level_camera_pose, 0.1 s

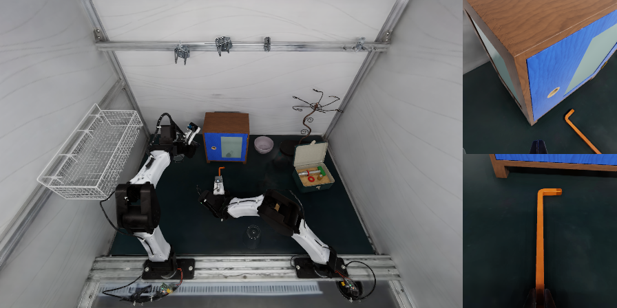R -53 871 486, -4 51 86, 100 -1 5, 6. L -158 674 615, 52 56 64, 77 0 -63, 0. Camera 883, 1 77 64, 100 -1 0
R487718371496551586600499505006 L461668404552556564577500437000

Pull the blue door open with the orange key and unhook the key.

R487716372496549587600500504000 L461669404553556564577500437000
